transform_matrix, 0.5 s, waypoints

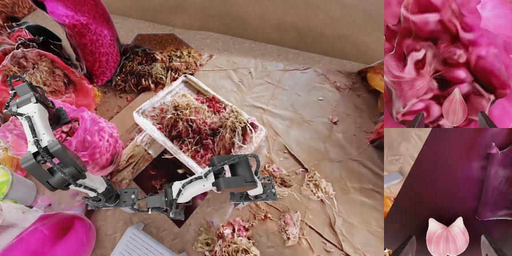R -43 24 323, -1 -2 -100, 99 -16 0, 66. L 271 507 545, 27 23 -94, 55 -83 -4, 53. Camera -174 -36 1244, 50 -1 -86, -4 -100 -1
right matrix: 0.157 0.988 -0.005 -0.043 0.987 -0.157 -0.016 0.024 -0.016 -0.002 -1.000 0.323; gripper: 0.066
left matrix: 0.787 0.554 0.272 0.271 0.507 -0.832 0.227 0.507 0.352 -0.040 -0.935 0.545; gripper: 0.053

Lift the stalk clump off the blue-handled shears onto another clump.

right matrix: 0.030 1.000 -0.004 -0.065 1.000 -0.030 -0.001 -0.028 -0.002 -0.004 -1.000 0.378
left matrix: 0.849 0.391 0.356 0.250 0.315 -0.915 0.254 0.471 0.425 -0.103 -0.899 0.632; gripper: 0.054
